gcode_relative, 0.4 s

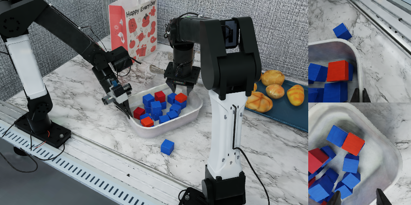R 298 -55 119, 19 5 -98, 18 -98 -2, 44. L 158 64 64, -25 -74 -63, -83 50 -26, 6. Camera -366 -326 658, 67 38 -64, 49 -87 0

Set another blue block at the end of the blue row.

T1 G91 G1 X-1.3 Y12.0 Z-18.5 A-0.1 B-0.5 C-1.2 S43.6
T2 G91 G1 X0.0 Y0.0 Z0.0 A0.0 B0.0 C0.0 S0.8
